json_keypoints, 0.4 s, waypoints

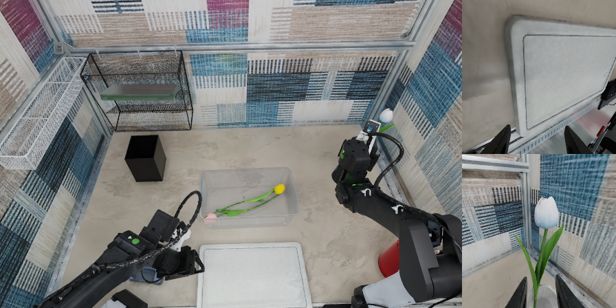R 429 -382 251, 76 -64 -7, -64 -76 3, 28. L 116 147 78, -2 -53 -85, 1 -85 53, 53. Camera -117 30 872, 63 0 -77, -2 -100 -2
{"right": {"points": [337.5, -304.3, 259.9, 444.4, -363.2, 250.7, 413.4, -400.0, 252.2]}, "left": {"points": [118.4, 211.1, 179.3, 116.6, 116.4, 97.1, 116.2, 178.5, 58.2]}}

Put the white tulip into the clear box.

{"right": {"points": [384.0, -342.2, 254.7, 490.4, -403.0, 253.3, 457.9, -439.8, 250.8]}, "left": {"points": [118.4, 211.2, 179.2, 116.6, 116.4, 96.9, 116.1, 178.7, 58.0]}}
